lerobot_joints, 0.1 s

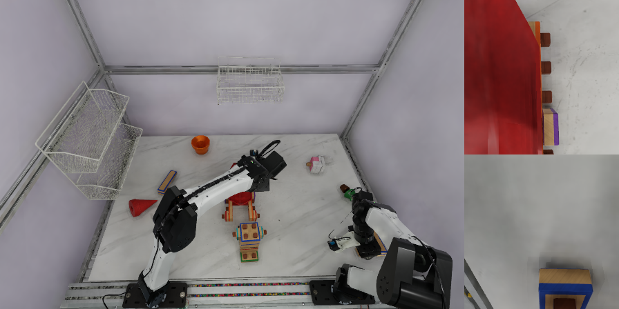R joints -19 72 34 -55 24 -110, 126 -420 46, -18 -36 -91, 98 0 -19, 55. L joints -52 118 106 -59 -23 -48, 343 -26 152, 50 0 -87, 0 -100 -1, 28. Camera -127 62 878, 65 -1 -76, -2 -100 0
{"right_j1.pos": -19.3, "right_j2.pos": 71.7, "right_j3.pos": 34.3, "right_j4.pos": -55.1, "right_j5.pos": 23.8, "right_j6.pos": -110.5, "right_grip.pos": 59, "left_j1.pos": -51.8, "left_j2.pos": 117.6, "left_j3.pos": 106.2, "left_j4.pos": -59.3, "left_j5.pos": -23.5, "left_j6.pos": -48.0, "left_grip.pos": 30}

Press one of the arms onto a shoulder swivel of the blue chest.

{"right_j1.pos": -20.2, "right_j2.pos": 73.7, "right_j3.pos": 32.7, "right_j4.pos": -49.4, "right_j5.pos": 24.0, "right_j6.pos": -111.9, "right_grip.pos": 59, "left_j1.pos": -51.8, "left_j2.pos": 117.6, "left_j3.pos": 106.2, "left_j4.pos": -59.3, "left_j5.pos": -23.5, "left_j6.pos": -48.0, "left_grip.pos": 30}
